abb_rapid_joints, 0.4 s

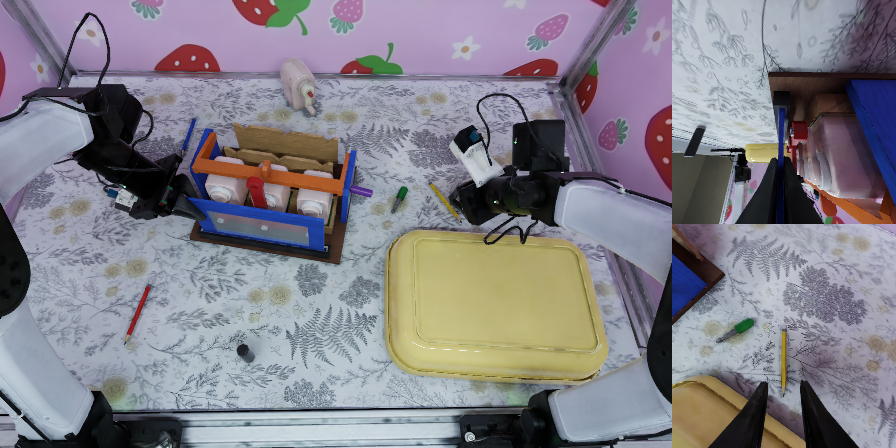R joints 1 95 53 -16 -15 -23, 392 -255 68, 51 26 -82, 48 -88 1, 32. L joints -1 114 85 -67 34 -78, 344 206 91, -10 -57 -82, 98 -18 0, 5. Camera 0 -3 696, 47 -3 -88, -2 -100 3
T_ROB_R: MoveAbsJ [1.0,95.1,52.9,-15.8,-14.7,-23.3], vmax, fine, tool0;
T_ROB_R: g_MoveTo 32.2;
T_ROB_L: MoveAbsJ [-1.4,113.5,84.5,-67.2,33.8,-78.4], vmax, fine, tool0;
T_ROB_L: g_MoveTo 5.0;

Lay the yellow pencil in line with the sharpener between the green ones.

T_ROB_R: MoveAbsJ [2.4,101.7,51.8,-8.0,-13.9,-21.9], vmax, fine, tool0;
T_ROB_R: g_MoveTo 31.1;
T_ROB_L: MoveAbsJ [-1.4,113.8,84.9,-67.5,33.8,-78.4], vmax, fine, tool0;
T_ROB_L: g_MoveTo 0.0;
